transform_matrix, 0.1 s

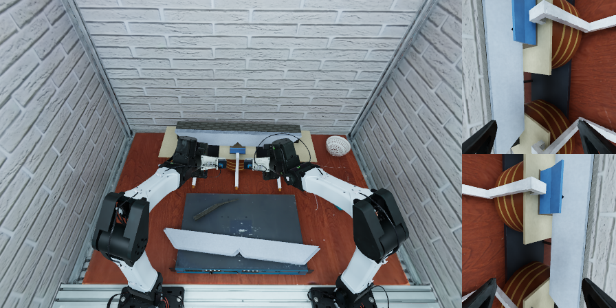R 455 -78 161, 74 28 -61, 63 1 77, 88. L 461 158 156, 72 -31 -62, -64 3 -77, 87. Camera -118 64 890, 63 -1 -78, 0 -100 1
right matrix: -0.217 0.632 0.744 0.455 0.961 0.006 0.275 -0.078 0.169 0.775 -0.609 0.161; gripper: 0.088
left matrix: -0.252 -0.641 0.725 0.461 -0.952 0.029 -0.305 0.158 0.175 -0.767 -0.618 0.156; gripper: 0.087

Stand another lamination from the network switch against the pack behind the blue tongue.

right matrix: -0.186 0.727 0.662 0.410 0.957 -0.018 0.289 -0.076 0.222 0.687 -0.692 0.167
left matrix: -0.247 -0.722 0.646 0.417 -0.943 0.027 -0.330 0.153 0.221 -0.691 -0.688 0.168; gripper: 0.088
